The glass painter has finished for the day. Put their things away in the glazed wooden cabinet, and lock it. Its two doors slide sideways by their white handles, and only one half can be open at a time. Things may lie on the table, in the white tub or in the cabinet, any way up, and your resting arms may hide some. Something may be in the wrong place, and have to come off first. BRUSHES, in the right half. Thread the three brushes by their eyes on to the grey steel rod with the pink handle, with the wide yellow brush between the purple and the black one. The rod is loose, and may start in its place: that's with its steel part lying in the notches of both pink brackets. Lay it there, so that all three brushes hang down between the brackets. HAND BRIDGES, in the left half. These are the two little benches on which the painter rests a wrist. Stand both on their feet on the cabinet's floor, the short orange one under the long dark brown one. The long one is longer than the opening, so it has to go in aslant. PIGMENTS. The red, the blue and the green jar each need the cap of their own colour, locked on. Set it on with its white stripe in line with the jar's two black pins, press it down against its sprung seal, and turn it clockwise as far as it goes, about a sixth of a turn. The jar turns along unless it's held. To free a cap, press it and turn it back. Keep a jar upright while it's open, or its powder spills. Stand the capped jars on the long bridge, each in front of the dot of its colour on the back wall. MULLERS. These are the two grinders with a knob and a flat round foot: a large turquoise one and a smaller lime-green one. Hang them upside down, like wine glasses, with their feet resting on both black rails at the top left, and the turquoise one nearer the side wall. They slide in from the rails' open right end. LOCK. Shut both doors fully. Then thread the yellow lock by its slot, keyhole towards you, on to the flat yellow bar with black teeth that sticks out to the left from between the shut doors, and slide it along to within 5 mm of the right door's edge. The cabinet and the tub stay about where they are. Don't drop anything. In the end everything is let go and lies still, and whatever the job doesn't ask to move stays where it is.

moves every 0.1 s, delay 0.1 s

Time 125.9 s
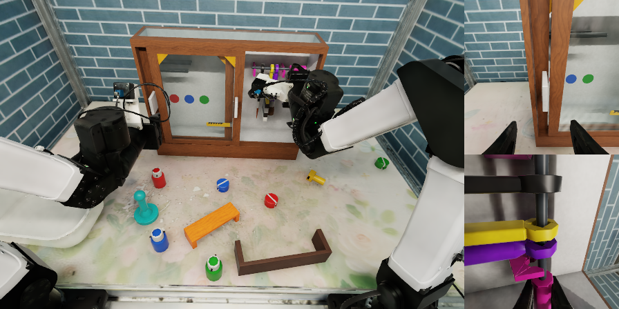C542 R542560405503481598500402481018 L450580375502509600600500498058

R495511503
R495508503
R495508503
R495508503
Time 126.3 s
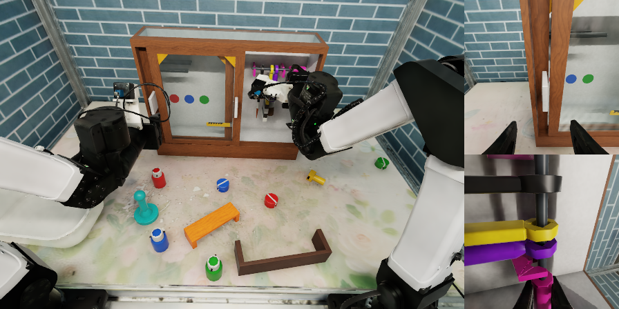C542 R542560405503481598500402481018 L450580375502509600600500498058

R495508503
R495508503
R495508503
R495508503
R495507503
R496506502
R496506502
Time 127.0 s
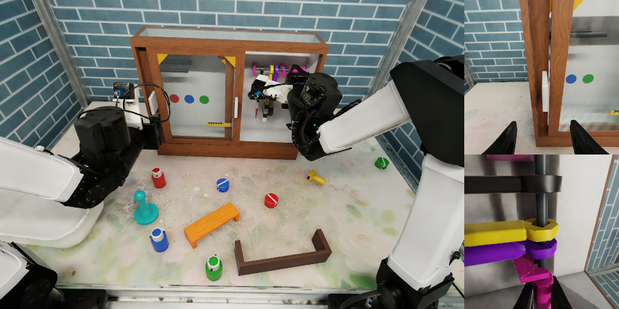C542 R542561405502480598501402480018 L450580375502509600600500498058

R497505502
R497505502
R498504501
R498503501
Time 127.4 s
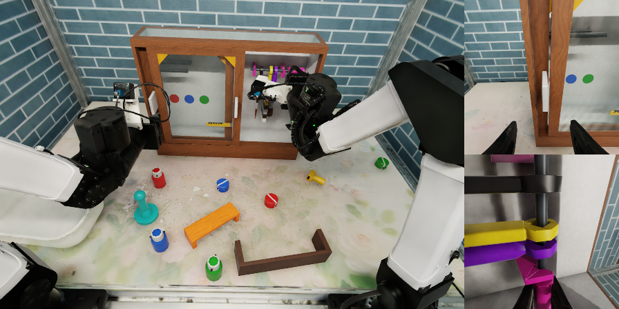C542 R542561406501481598502402481018 L450580375502509600600500498058

hold
hold
R500501500499500499514 L500500503
R500501500500500500505 L500499505
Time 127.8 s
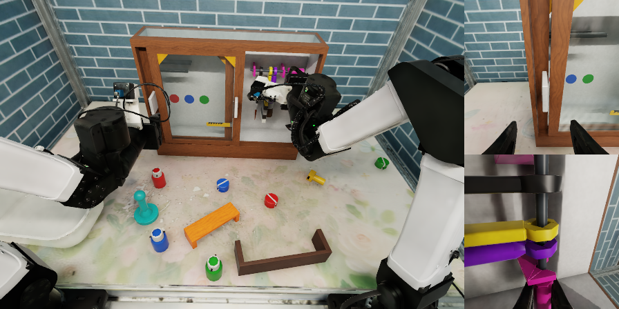C542 R542562406501481598501402481018 L450580375502509600600500498058

R500501500500500500508 L501499512
R502498500 L502499518500500501500
R502498500 L503498526
R502498500 L505497529
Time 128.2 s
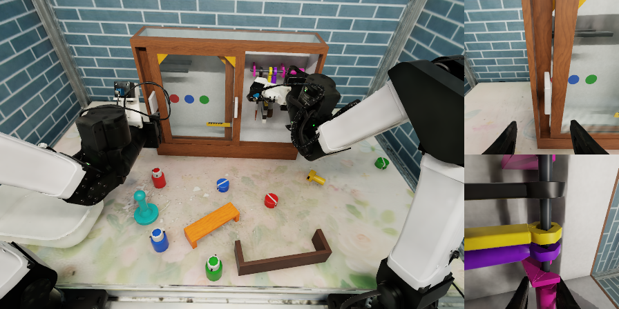C542 R541562406500482598501402482027 L449580378501510600600501499058

R502494496 L505496526
R503489492503502502500 L505497523
R503494486501502501500 L505497516
R503498480499502501500 L504497512
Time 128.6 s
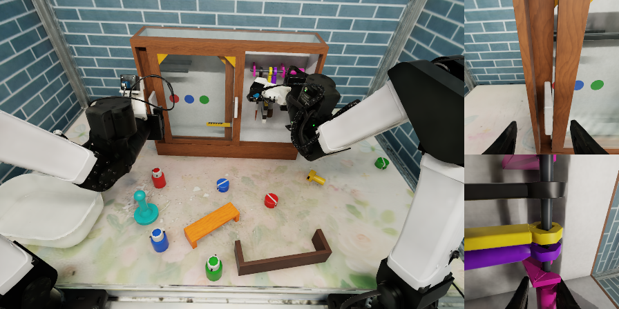C542 R541563406500482598501402482027 L450580384500510599600501500058

R503501469495502501500 L504497508501502498500
R504503461492502501500 L504497508
R503502458489502504500 L504497507
R503501457487502507500 L504498507
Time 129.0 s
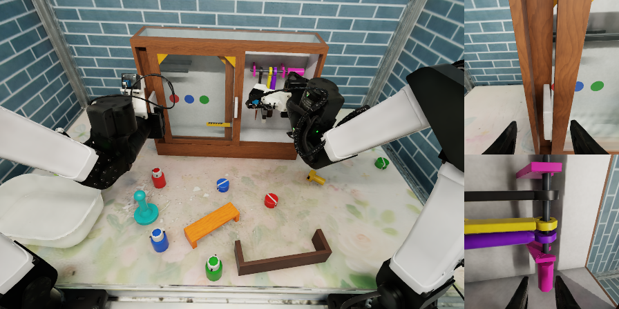C542 R540563398499487599500401487027 L450580385501510599600501499058

R500502461487503512505 L503499505
R497506463486503516505 L501500503
R493508467488503520505 L500498502
R492510470490504524500 L500498501
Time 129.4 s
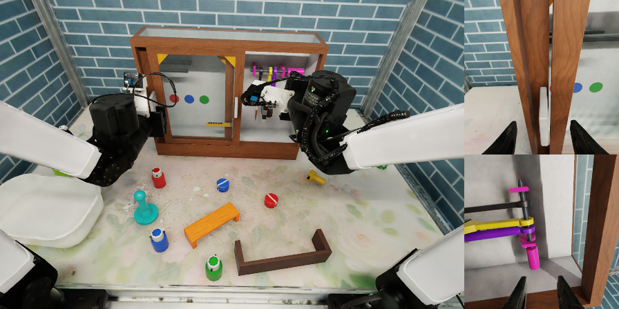C542 R536559386498495600511401495032 L451580387502510599600501498058

R492508473493505527505 L500498501
R492506476494506529500
R492508479495506530505
R491509482495507530500
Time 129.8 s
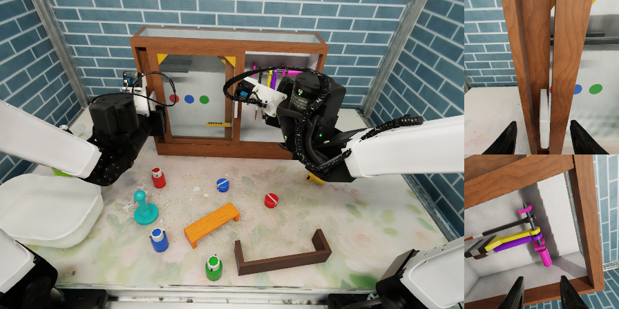C542 R529560378498501600534406502037 L451579387502509600600500498058

R491507484496507531505
R490506486497507532500
R488504489498507533505
R487504491499507533500
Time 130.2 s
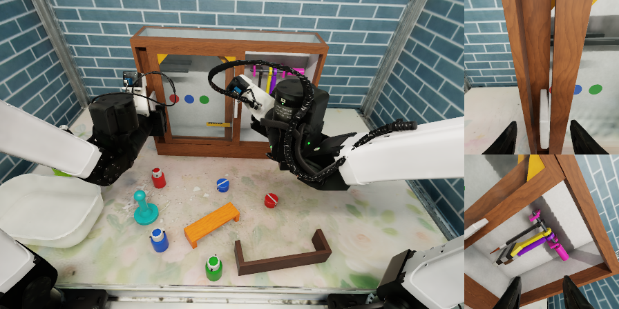C542 R523562373499505600558419505043 L451579387502509600600500498058

R487505493500506533505
R487505494500506534500
R487507496500506535505
R486506498501506536500
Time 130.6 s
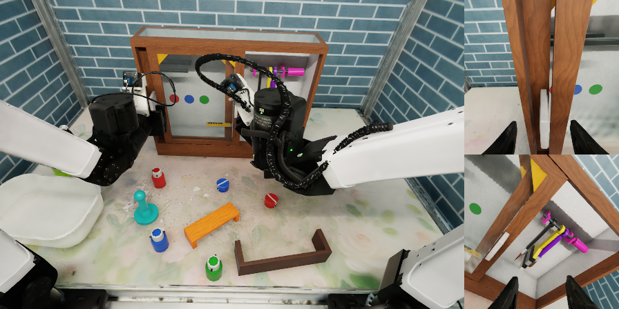C542 R516566371500508600578437505049 L451579387502509600600500498058

R485508500501506536505
R485510501501506536500
R484512504501505536505
R484514507501505536500
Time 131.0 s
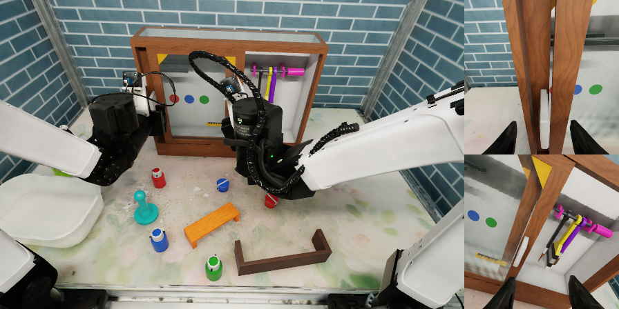C542 R510572371500509600592462503055 L451579387502509600600500498058

R487513514501504532500
R490512520501504529500
R494506525502503524500
R496502530502502519500
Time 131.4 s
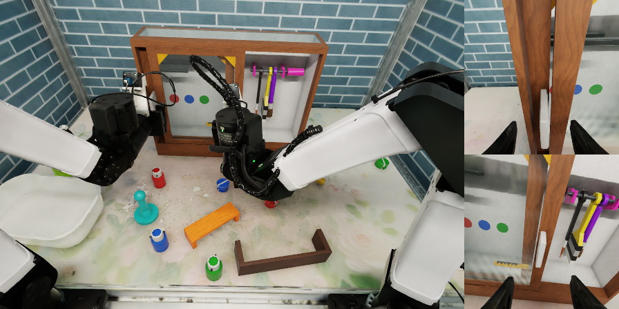C542 R505579375501511599599486501057 L451579387502509600600500498058

R500500528501502512500
R500499525500501506500
R507494516501500505500 L502500499
R513491510502500504500 L503500498500499500500
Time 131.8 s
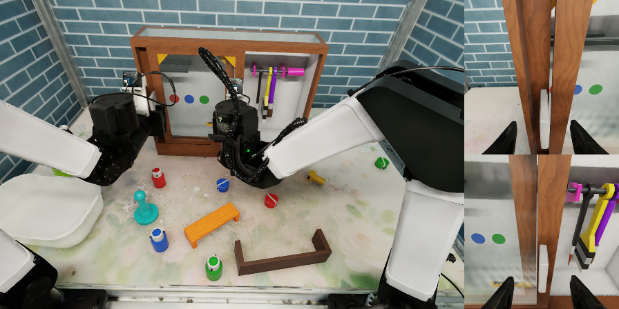C542 R505579384502510599600497498057 L451579387502509600600500498058

R525494504502500504500 L509501498
R534494500502500503500 L515503499499498501500
R544494497502500503490 L525502499499499500495
R547489497503499503490 L531501498499499500495
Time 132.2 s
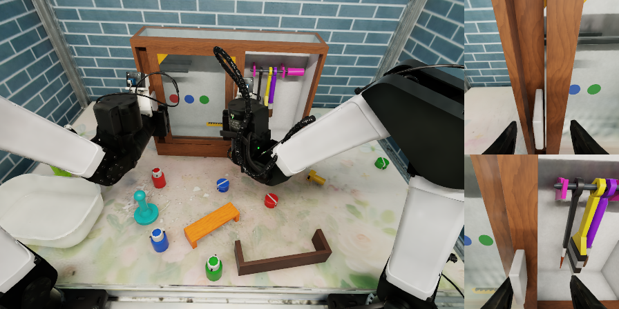C542 R511581386501511599600497499055 L453580387502509600600500498057

R541487497504500503494 L524502497
R543488497504501503492 L529503497498498501493
R544488497504501503492 L539503496498500501493
R542488497504502502500 L540503496
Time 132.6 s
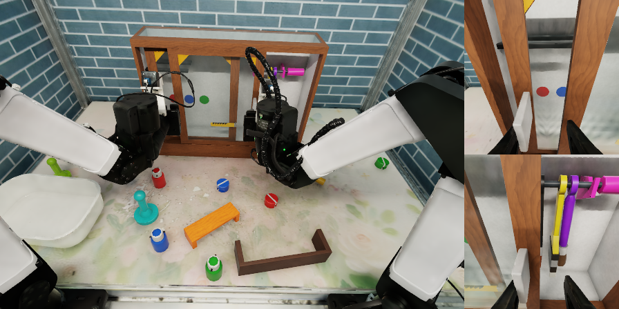C542 R523581386499512599600498501043 L461579387499509600600500501049

R544488497504502502493 L542503496498502501492
R544488497504502502493 L541503496499501501492
R541488497505502502500 L538503496
R542488497505502501495 L542503496499501500494
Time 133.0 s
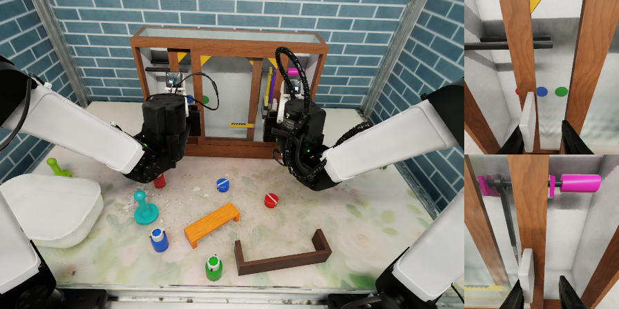C542 R535581386499512599600499501034 L473579387499509600600501500040

R540488497505502501495 L543503496498500501494
R533488496505502501500 L537502496
R532488496505502501500 L538503495498501501495
R529488496505502501500 L536503495498501501495
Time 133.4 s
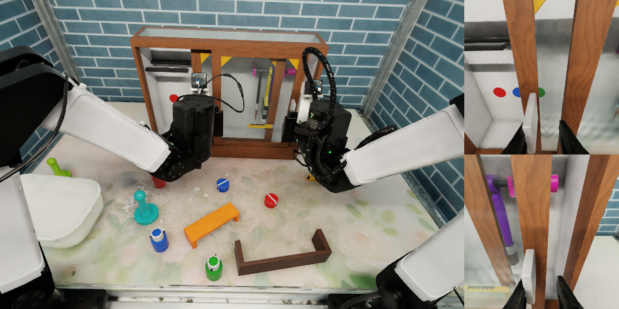C542 R545581386499512599600499501030 L485579387499508600600500501034

R527488496505502501500 L536503495
R524488496505503501500 L535503494498502501500
R517488496505502501500 L526503494
R514488496505502501500 L520503494
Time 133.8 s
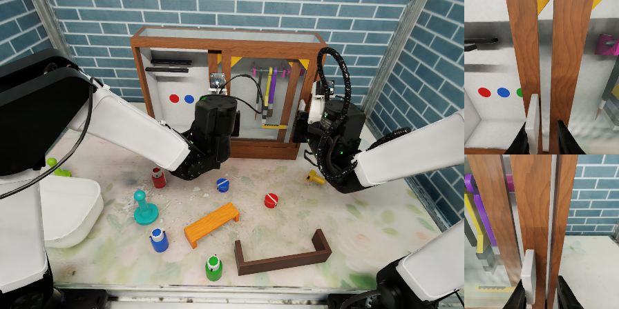C542 R550581386498512599600500502030 L494579387499508600600500501031

R512492497504503500500 L515503494
R511496497503504500500 L512503494499502502500
R511496497503504500500 L510502496499503501500
R511496497503504500500 L510501497499504500500
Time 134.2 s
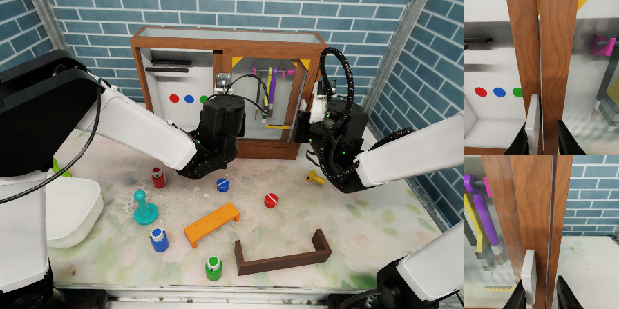C542 R551581386497512599600500503030 L497579387498509600600500502030

R511496497503504500500 L510501497499504500500
R511496497503504500500 L510501497499504501500
R509496497503505500500 L510501497499504501500
R507496498502505500500 L510501497499504501500
R503497499502505500500 L507498497500504500500
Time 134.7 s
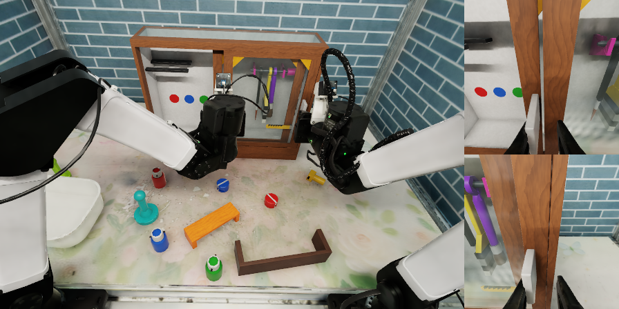C542 R551581385497511599600500503030 L497579387498508600600500502030

R500497499502505500500 L505494496501504499500
R497497499501504500500 L501494496501504499500
R494497500501503500500 L498494496501504499500
R494498500 L495495496501503499500
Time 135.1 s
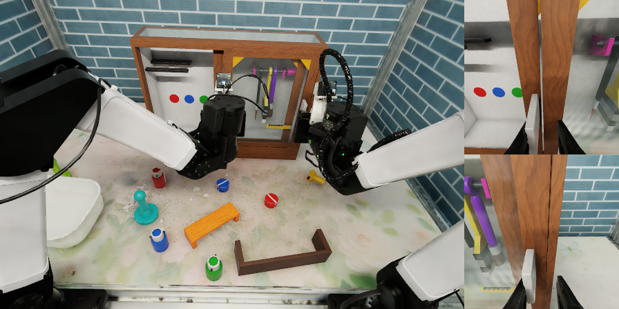C542 R551581385500511599600499500030 L497579387499508600600500501030

R492498501 L492495496501503499500
R493497502 L493495495
R495496501 L493495494
R496495501 L491494495
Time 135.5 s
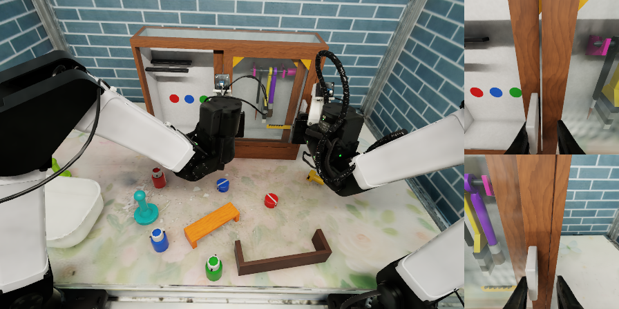C542 R551581385502511599600499498030 L497579387502508600600498499030

R496495501 L492497496499500501500
R496495501 L493499496499500502500
R495495501 L494501497498499503500
R495495501 L494501497499499502500
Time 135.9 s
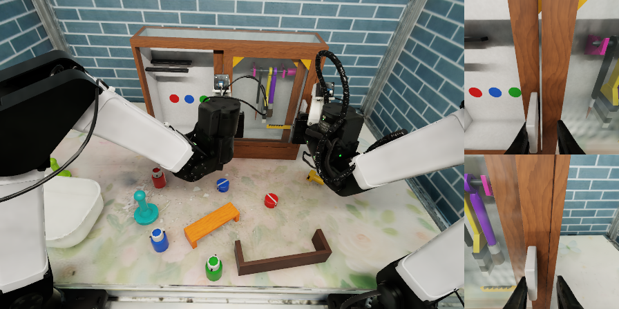C542 R551581385502511599600499498030 L497579387503508600600498497030

R495495501 L494501497
R496495501 L494501497
R497495501 L494501497
R498496501 L494501497
R499497501 L494501497
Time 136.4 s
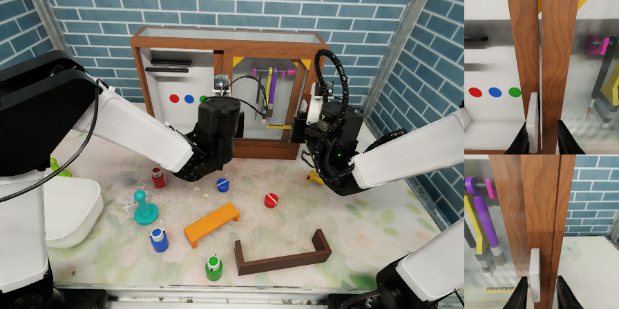C542 R550581385502510599600499498030 L497579387503508600600498497030

R499499500 L494500497
L495498498
L497497499
L498498500
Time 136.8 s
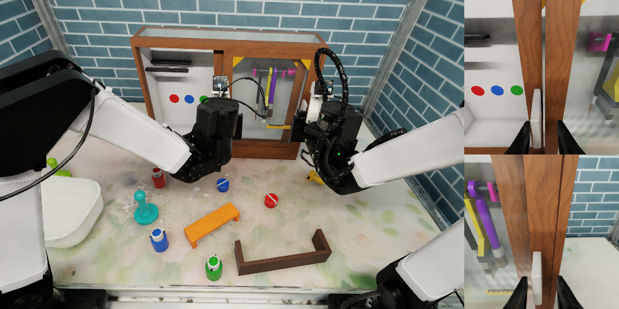C542 R550580385502510599600499498030 L496579386503509600600499497030

hold
hold
hold
hold
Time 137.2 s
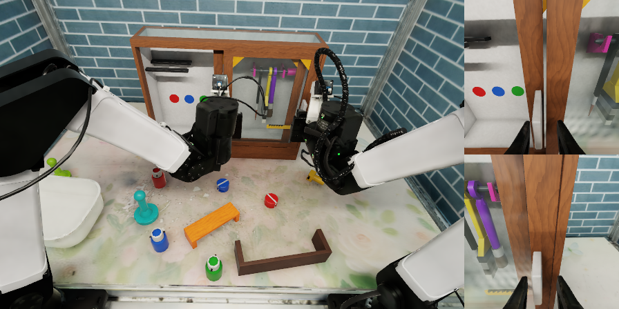C542 R550580385502510599600499498030 L496579386502509600600500498030

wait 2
R500500495 L500500497
R500500491 L500500494
R499501482 L499501487499501501500
R500504474 L500500481
R501509474 L499503473496503501500
R502510479 L502506466494506502500
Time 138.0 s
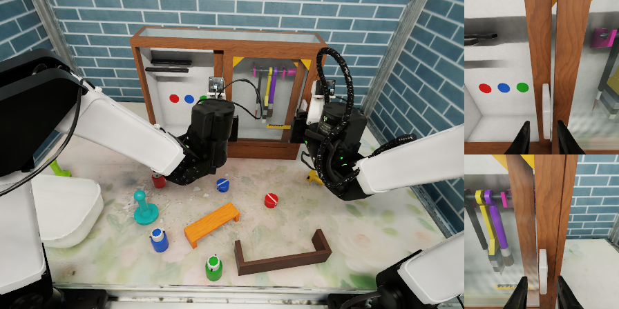C542 R548577380501507600600500499030 L493580383502510599600502498030

R504511488497501499500 L501512461490509503500
R504513492497501499500 L500517460488512505500
R504513495497501499500 L500523460484515506508
R504511496497501499500 L501529459482517508508
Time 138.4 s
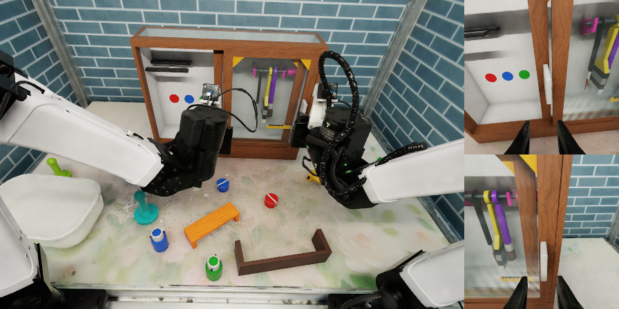C542 R548577377501507600600500499030 L491581371509518598599506489032

R503510496 L502532458480519509509
R502510496 L502535457478520510500
R502509497 L501537456477520510506
R501505498 L501537455477520510500
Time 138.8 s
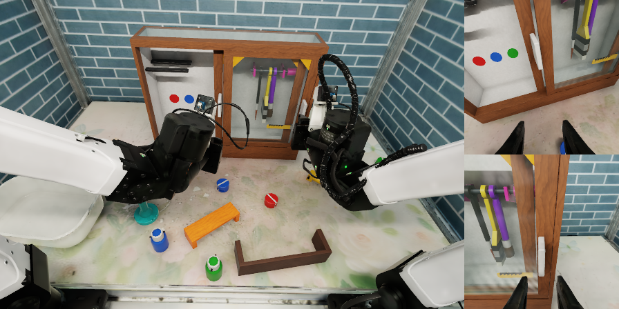C542 R548579376502509600600499498030 L489586360523535591595511471043

R500502499 L500539453477520511506
L499538452477520511505
L498537451477520511507
L497536451477520512505
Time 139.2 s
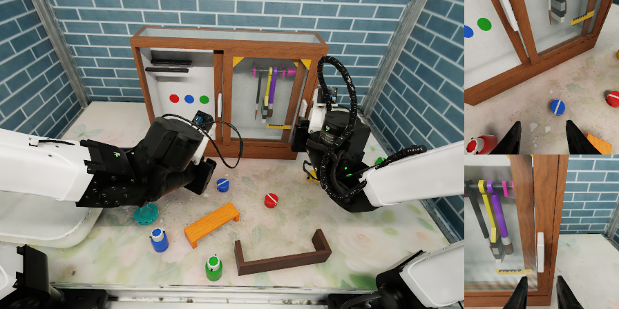C542 R549580376502510600600499498030 L487594348535554577587512452050

L497536451477521512506
L496535452478520512500
L497529462483516510500
L498525465485514509500
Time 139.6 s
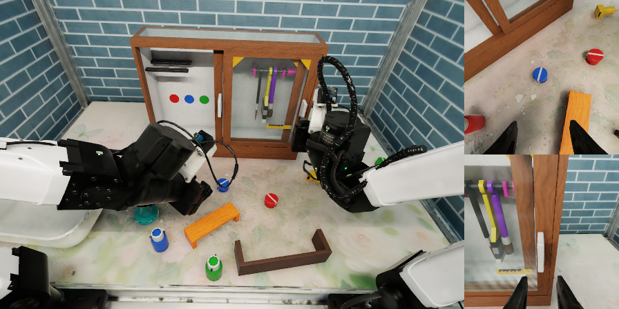C542 R549580376502510600600499498030 L485601336541571558576508436057

L498521469486513508500
L498519470487512507500
L499515476490510505500
L500512479492508504507
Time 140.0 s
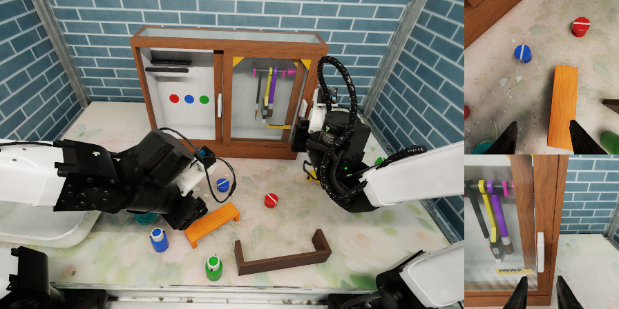C542 R549580376502510600600499498030 L484606328541580544569505427057

L500512481493508504507
L500511483493507504500
L499511484493506504500
L500510486494506504500
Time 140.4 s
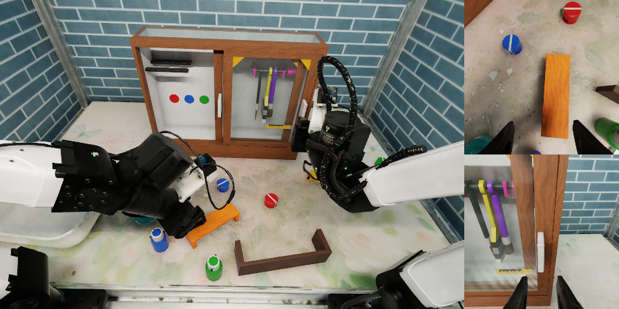C542 R549580376502510600600499498030 L483608325541583538565503424063

L500509486494506503500
L500509486494506503500
L500508487495505503500
L500507490496503503500
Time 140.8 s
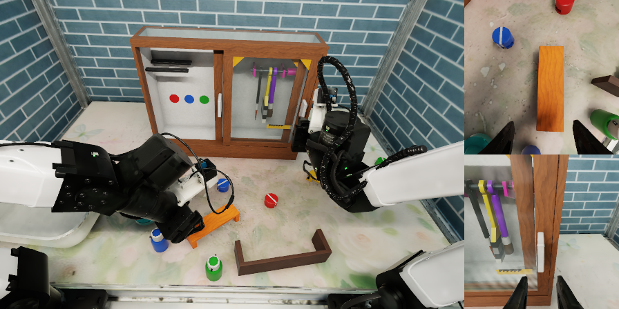C542 R549580376502510600600499498030 L482609322541585533561501421063

L501506492497502502500
L501505493497502502500
L502505494498502501500
L502505494498502501500
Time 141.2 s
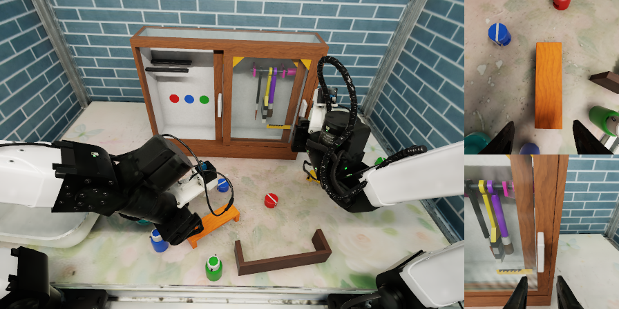C542 R549580376502510600600499498030 L482610321540586532561501420063

L501505495
L500504497
L500504499
L500504499
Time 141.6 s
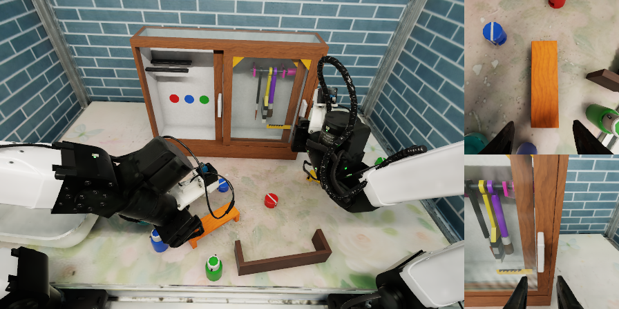C542 R549580376502510600600499498030 L483610320541586530559500420063

L500503500
hold
hold
hold
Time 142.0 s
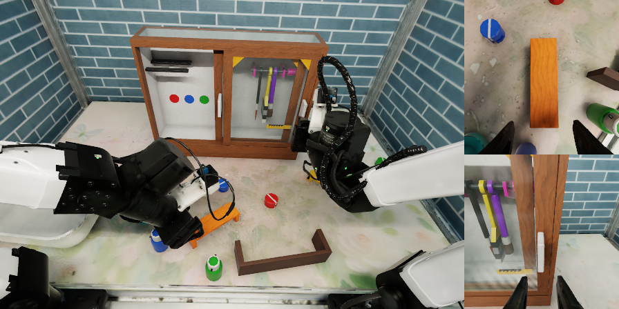C542 R549580376502510600600499498030 L483611320540587530559500419063

L501502501
L503504503
L506509505
L510512507
L512513508501501499500
L512511509
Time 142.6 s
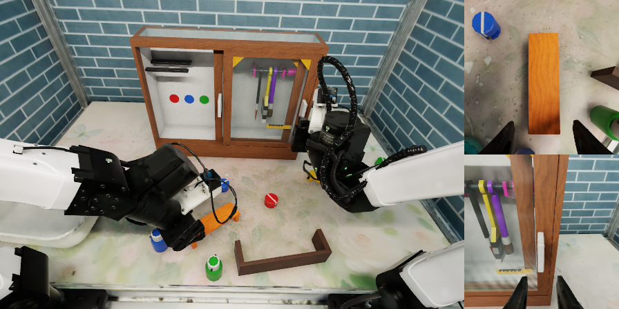C542 R549580376502510600600499498030 L483615320538588528559501419063

L512507509502501497500
L510504508502501496500
L509503508502501497500
L508503507502500497500
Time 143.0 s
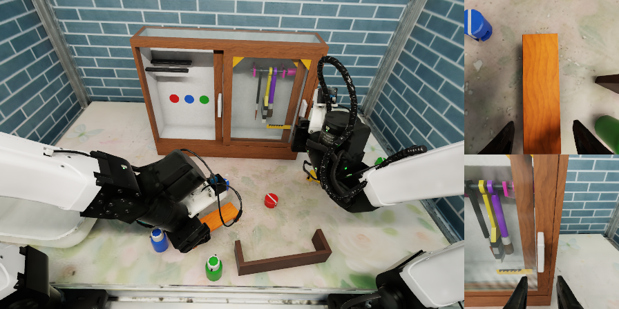C542 R549580376502510600600499498030 L486619321539588528558500419063

L508504507
L507503507
L506502506
L505501506
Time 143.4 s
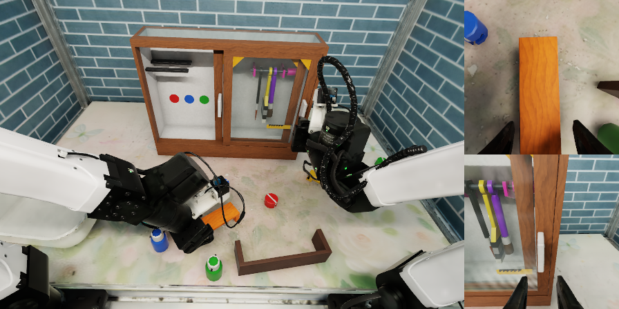C542 R549580376502510600600499498030 L487621322539588528558500418063

L503500505
L502500505
L502499504
L502499504
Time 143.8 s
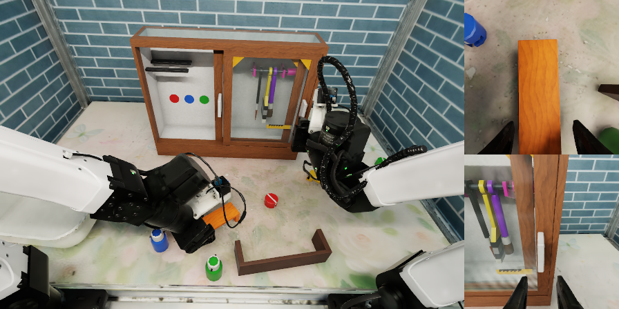C542 R549580376502510600600499498030 L488622322540587528558500418063

L501499503
L501498503
L501499503
L500499503
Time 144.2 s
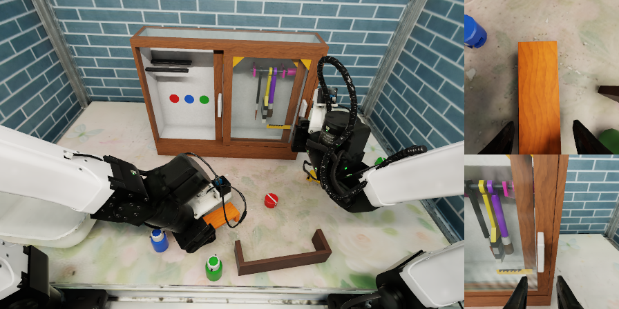C542 R549580376502510600600499498030 L489621323540587528558500418063

L500499502500500500460
L499500501500500500460
L500500500500501500460
L500500500500500500462
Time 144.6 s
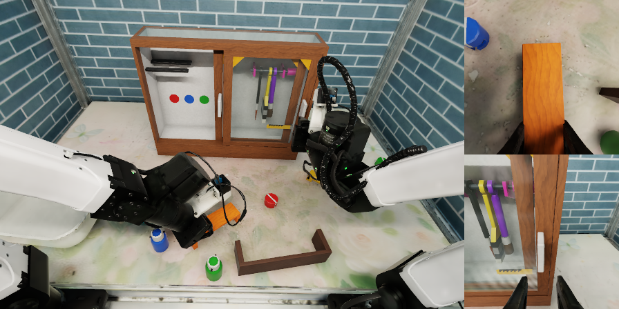C542 R549580376502510600600499498030 L489621323541587529558500418039

L500500500500500500462
L500500499500500500462
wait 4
R498499497500499499500 L500497500
R495497493501499497500 L500493500
R490495486501498492500 L500485500
R486494481502498488500 L500477500
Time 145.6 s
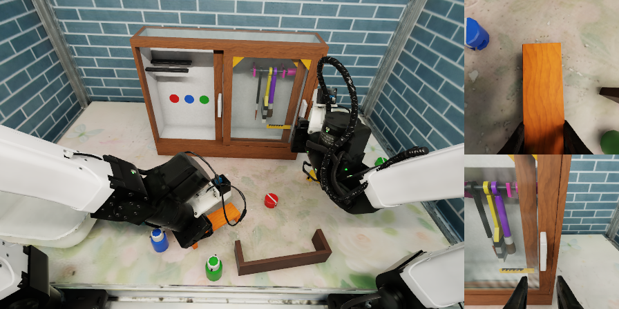C542 R547579374500509600600499500030 L488621323541587529558500418039

R482493475502497483500 L500466503500501501490
R480494471502497478500 L501457507500502500490
R488497479501499482500 L501465507
R487500479502500480500 L495466511499504502490
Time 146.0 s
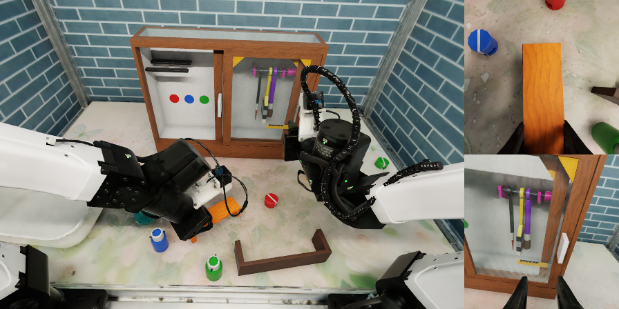C542 R539575366494505600599485507030 L489614324540587528557500418039

R484502478502500477500 L490468514498507506490
R486503482501500480500 L492471514498507504490
R487499483503500481500 L492472519498510504490
R488499484504501480500 L487479520496513507490
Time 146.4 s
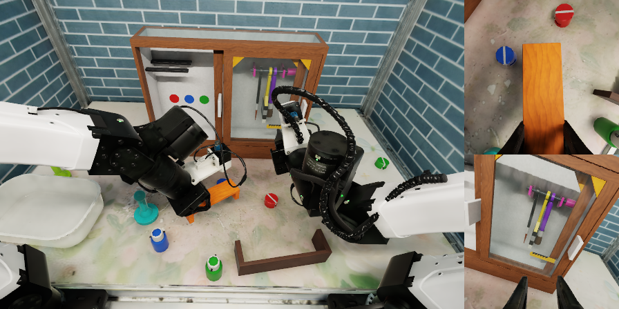C542 R532576359491505599594467511030 L487605330539588527555501416039

R486500484504500481500 L487481521495513507490
R483501485504499480504 L488481524495515506490
R483503486504500479500 L486483523494518505490
R484503487504499481500 L487486521494516505490
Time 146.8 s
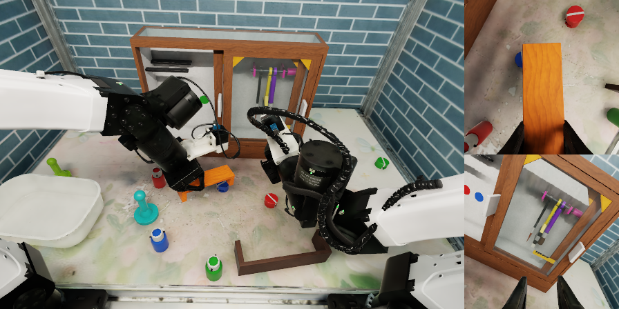C542 R526576353488504599586450512032 L483599340536591520547501412039

R480504487504499480500 L487486520494516503490
R477504486505498478500 L489486517493517503490
R471507485506497475500 L491486513493515501490
R469506487507497474500 L492488510494512500490
